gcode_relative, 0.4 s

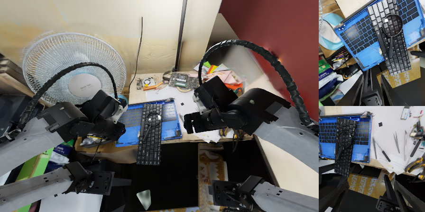R 219 -128 163, 25 21 -95, 27 -95 -14, 93. L 193 182 121, 26 -14 -96, -34 -94 4, 37. Camera 17 -15 623, 51 7 -86, 7 -100 -4

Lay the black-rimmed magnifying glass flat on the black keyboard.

T2 G91 G1 X-7.1 Y15.7 Z9.5 A-0.4 B-1.5 C-0.3 S38.4
